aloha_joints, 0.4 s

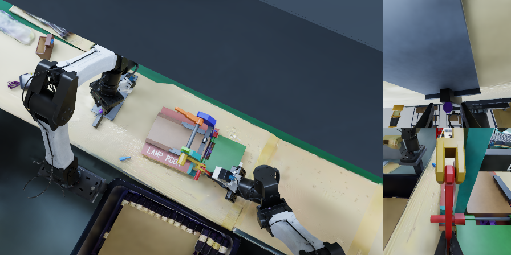R joints 44 102 37 32 -45 -25, 201 -24 78, -6 92 -38, 100 7 0, 5. L joints -2 116 77 -80 -9 17, 245 404 35, -49 17 -86, -35 -94 2, 36. Camera 64 -26 1053, 24 12 -96, 45 -89 0
[-0.029, 2.031, 1.337, -1.394, -0.151, 0.295, 0.38, 0.769, 1.774, 0.642, 0.557, -0.778, -0.433, 0.06]

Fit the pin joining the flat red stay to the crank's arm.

[-0.028, 2.031, 1.337, -1.394, -0.151, 0.299, 0.16, 0.769, 1.774, 0.642, 0.557, -0.778, -0.433, 0.00]
